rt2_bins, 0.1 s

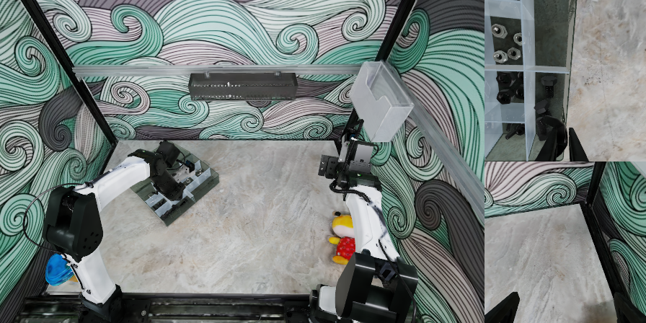R 400 -400 245, 76 -15 -64, -20 -98 0, 92. L 359 163 109, 11 -16 -98, -61 -79 6, 11. Camera -109 -85 866, 64 1 -76, 1 -100 -1

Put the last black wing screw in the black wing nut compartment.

0 128 128 128 128 128 128 0 131 139 129 130 129 126 255
